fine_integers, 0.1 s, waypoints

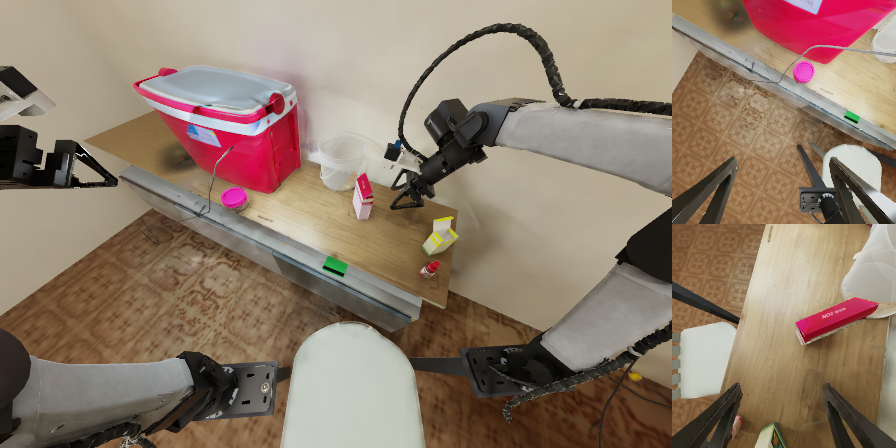R 380 -92 154, 6 57 -82, 95 -28 -12, 80. L 281 476 306, 48 0 -88, 0 -100 0, 93. Camera 38 92 511, 58 -5 -81, -5 -100 3
37969,-9191,15433,-21447,-15355,-5507,8047,28124,47614,30589,30427,27,7777,9320

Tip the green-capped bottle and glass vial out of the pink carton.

42016,-6237,17010,-18481,-15927,-7151,9278,28117,47604,30601,30424,25,7780,9320
